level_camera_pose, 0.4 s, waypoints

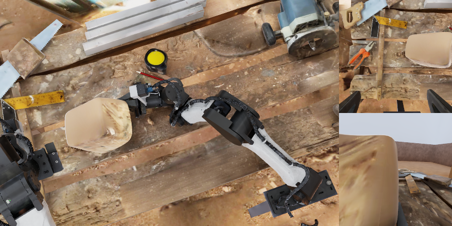R -168 1207 407, -96 -19 -18, -17 -7 98, 3. L -325 987 196, -16 87 46, 94 -1 34, 94. Camera 1299, 0 95 30, 100 0 0
R458802352404481482483493598003 L419747299484587546594499534094

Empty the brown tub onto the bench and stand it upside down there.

R458802352403482482483494598000
